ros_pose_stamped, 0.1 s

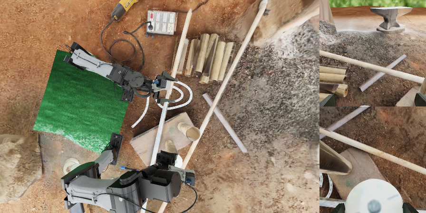R 355 -91 440, 58 8 -81, 15 -99 1, 64. L 286 211 405, 99 8 -14, 8 -100 -1, 92. Camera 244 98 957, -1 5 -100, 97 24 0
right_pose: {position: {x: 0.3552, y: -0.0907, z: 0.4399}, orientation: {x: -0.948, y: -0.075, z: -0.309, w: 0.018}}
right_gripper: {position: 0.0643}
left_pose: {position: {x: 0.2858, y: 0.2105, z: 0.4046}, orientation: {x: -0.755, y: -0.030, z: -0.654, w: 0.030}}
left_gripper: {position: 0.0918}

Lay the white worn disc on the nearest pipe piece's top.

right_pose: {position: {x: 0.3567, y: -0.0925, z: 0.4301}, orientation: {x: -0.952, y: -0.083, z: -0.294, w: 0.024}}
right_gripper: {position: 0.0591}
left_pose: {position: {x: 0.2857, y: 0.2104, z: 0.4048}, orientation: {x: -0.755, y: -0.029, z: -0.654, w: 0.030}}
left_gripper: {position: 0.0922}
